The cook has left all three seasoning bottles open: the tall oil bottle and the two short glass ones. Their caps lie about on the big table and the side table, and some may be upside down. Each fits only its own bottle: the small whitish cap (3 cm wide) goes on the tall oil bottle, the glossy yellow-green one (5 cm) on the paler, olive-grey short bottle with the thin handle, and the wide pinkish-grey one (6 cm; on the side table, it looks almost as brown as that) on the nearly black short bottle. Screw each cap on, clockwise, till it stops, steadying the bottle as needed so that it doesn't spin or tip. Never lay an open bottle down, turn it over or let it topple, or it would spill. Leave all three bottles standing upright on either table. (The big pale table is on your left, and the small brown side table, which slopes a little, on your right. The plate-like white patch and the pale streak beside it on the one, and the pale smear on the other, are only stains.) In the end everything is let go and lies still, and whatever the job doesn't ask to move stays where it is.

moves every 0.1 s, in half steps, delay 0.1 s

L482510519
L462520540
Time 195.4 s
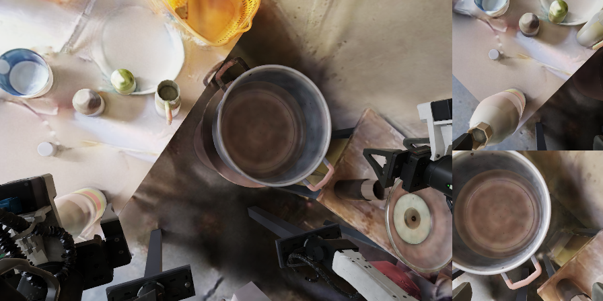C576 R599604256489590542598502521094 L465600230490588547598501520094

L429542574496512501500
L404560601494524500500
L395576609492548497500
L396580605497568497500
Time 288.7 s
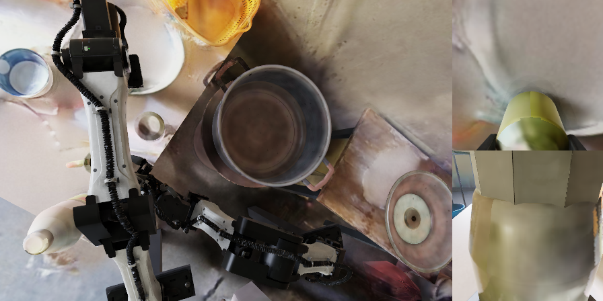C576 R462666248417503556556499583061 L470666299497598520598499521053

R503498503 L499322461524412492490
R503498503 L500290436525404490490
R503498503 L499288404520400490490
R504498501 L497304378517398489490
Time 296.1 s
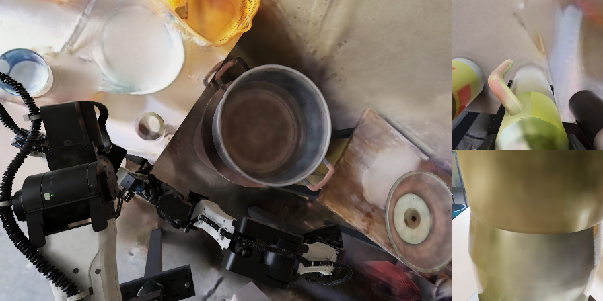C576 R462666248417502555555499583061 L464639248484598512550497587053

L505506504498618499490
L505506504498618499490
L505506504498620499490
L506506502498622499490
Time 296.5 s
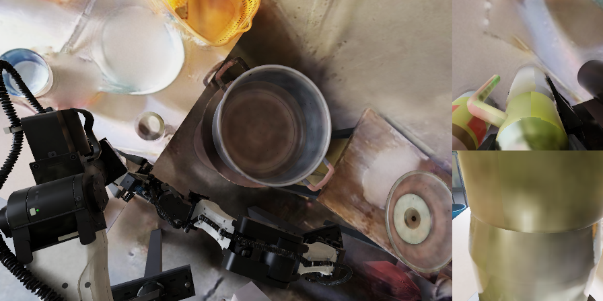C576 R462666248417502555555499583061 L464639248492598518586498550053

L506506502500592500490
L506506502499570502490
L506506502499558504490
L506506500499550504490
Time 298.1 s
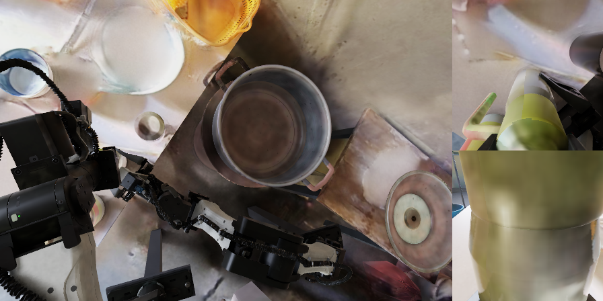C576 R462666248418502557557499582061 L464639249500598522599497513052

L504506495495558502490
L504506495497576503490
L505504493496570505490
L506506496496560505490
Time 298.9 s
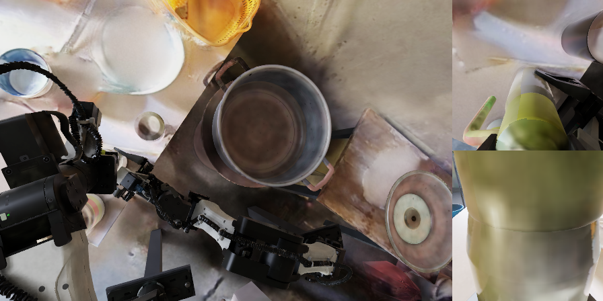C576 R463666249418503557557500582062 L465639248506598521600496493053

L501504498498530506490
L501506498496528505490
L501506498496526505490
L501504498496526505490
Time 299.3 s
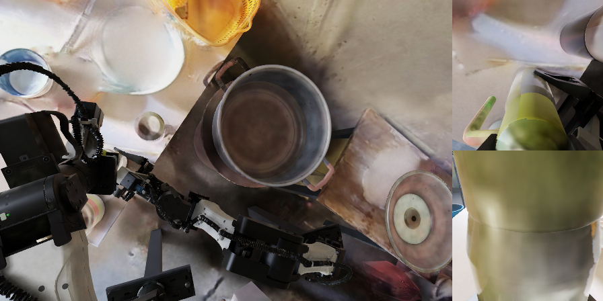C576 R463666249418503557557500582061 L465639248506598521599496490053

L501504496496526505490
L501506496496524505490
L501504496498524506490
L501502498499512502514
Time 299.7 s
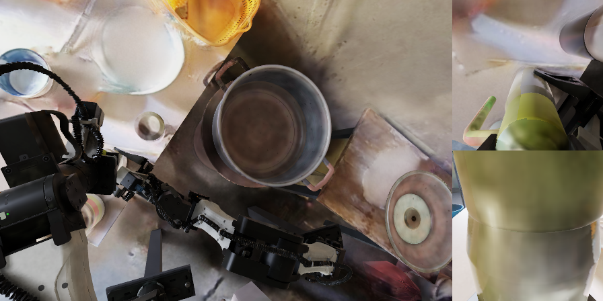C576 R463666249418503557557500582061 L465639248506598521599496490053

L500500500500500500512
L500492500500500500511
R499500496506506496490 L499480504503486499500
R500500494508508495490 L495460507506482500500
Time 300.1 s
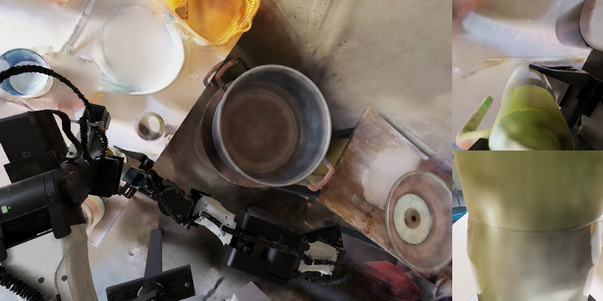C576 R462666249415502553553504585061 L465641247508598517598496481063

R501500496508508495490 L493446512508480501500
R502500501508510495490 L493428514508480501500
R502500501506508496490 L491418518510478502500
R502498501505508498490 L493412514510478502500
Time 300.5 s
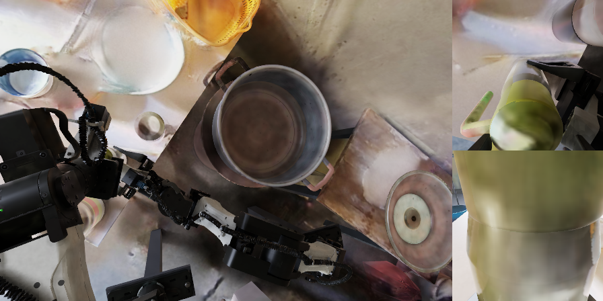C576 R462666249416503554554502584061 L466637247508598516598496479063

R501498503503506499490 L495410509508478501500
L496430505506478500500
R501500504 L497452503504478499500
R501498504 L497472501504478499500
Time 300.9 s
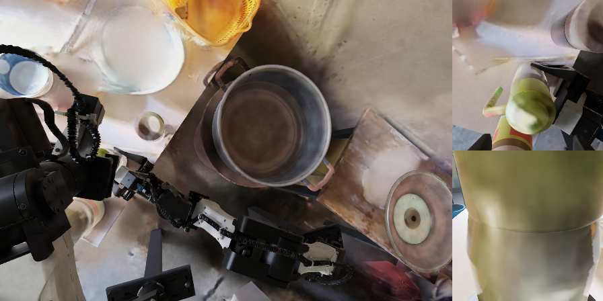C576 R463666249417503556556500583061 L465627248507598517598496479063

R501498504 L495476507506478500500
R501500504 L493472512510478502500
L493472512510478502500
L493474512510478502500
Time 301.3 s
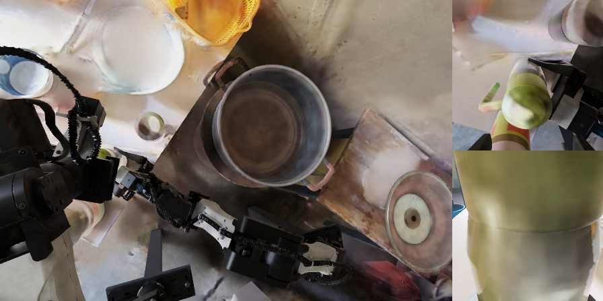C576 R463666249417503556556500583061 L465627247508598516598495479063

R501498504 L497478509509478499500
L498486506505480498500
L499488504504484499500
L499488504504488499500
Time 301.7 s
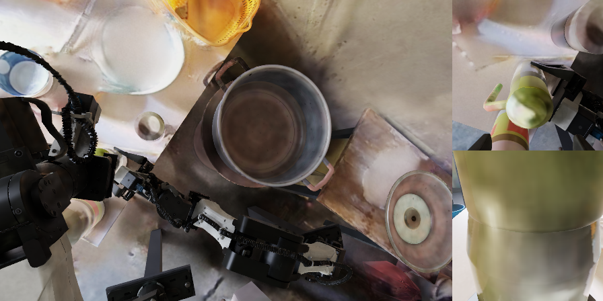C576 R463666249417503556556500583061 L465625248507598518599496484063

L499492502504492499500
L499492502
L499494502
L499494502
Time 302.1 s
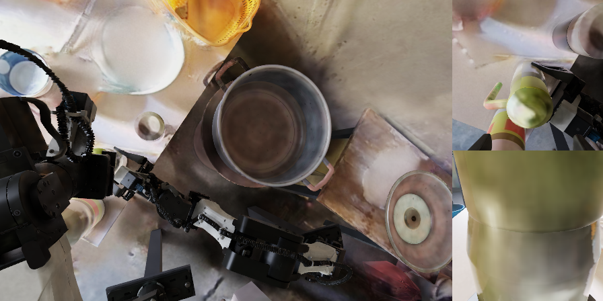C576 R463666249417503556556500583061 L465625248507598519599495489063

L500494500
hold
hold
hold
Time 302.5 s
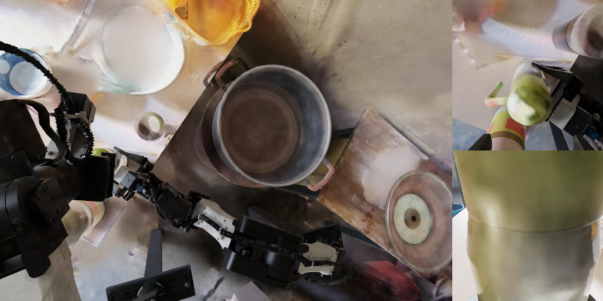C576 R463666249417503556556500583061 L465624248506598520599496489063

L500504500
L500504500
L500504500
L500504500
L500504500
L500504500
R500500500500498500534 L500484500500502500530
R500502500500500500534 L500464500502502501530
R508496495500500500529 L499464502504502501517
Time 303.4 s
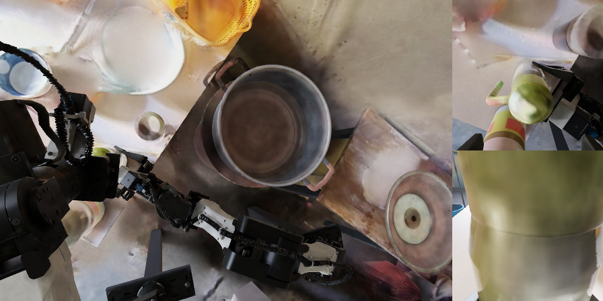C576 R462666249418502557557499582078 L465623248506598521599496489084

R516494486 L501478498
R536484477 L503502491492502497500
R553472466 L503504491492502497500
R566466454 L503504491492502497500
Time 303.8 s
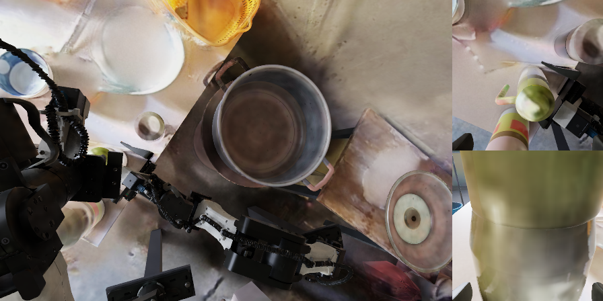C576 R465666248418504557557499582093 L464619249504597525599498489093

R569466444 L503504492492502497500
R567476445 L503504497494502500500
R563484450 L502504501
R543486469 L501508503
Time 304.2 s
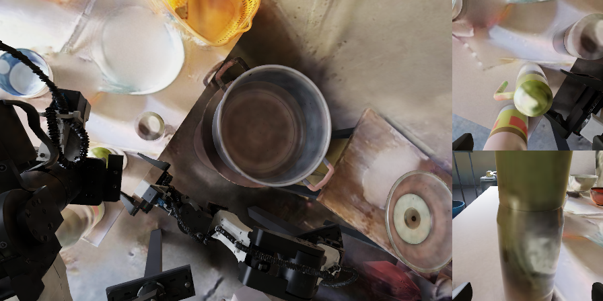C576 R475663241418505557557498582093 L465618248505597524599498489093

R526484482 L501508503
R512486490 L501506503
R512492490
R512494490
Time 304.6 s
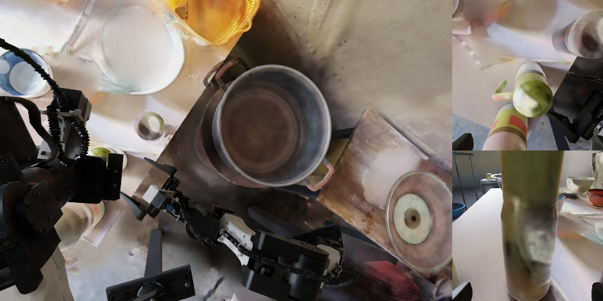C576 R478661240418503557557499582093 L465619248506597522599497489093

R510496489
R508496490
R503498492
R501500496
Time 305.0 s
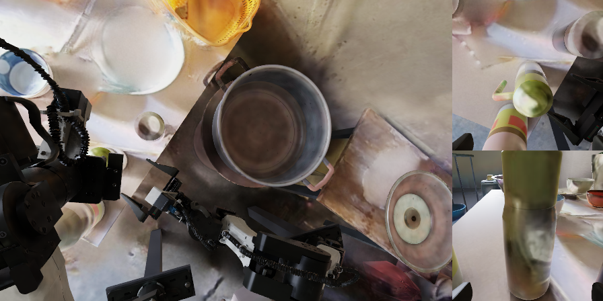C576 R479661239418502557557499582093 L465619248506597522599497489093

hold
hold
hold
hold
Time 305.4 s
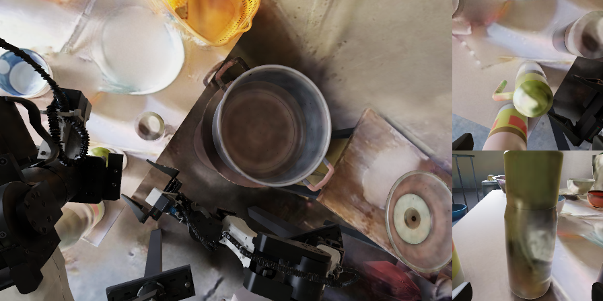C576 R479661238418502557557499582093 L465619248506597522599497489093

hold
hold
hold
hold
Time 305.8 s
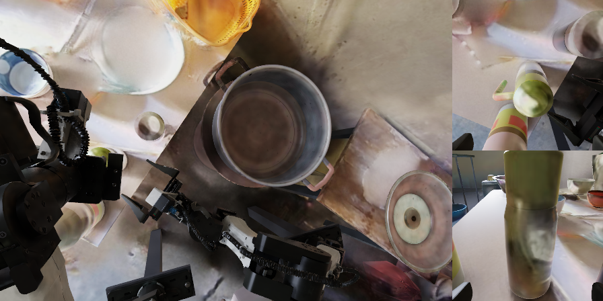C576 R479661238418502557557499582093 L464619248506597522599497489093

hold
hold
hold
hold
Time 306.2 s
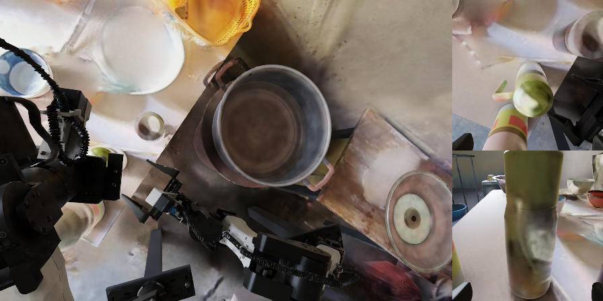C576 R479661238418502557557499582093 L464619248506597522599497489093

done
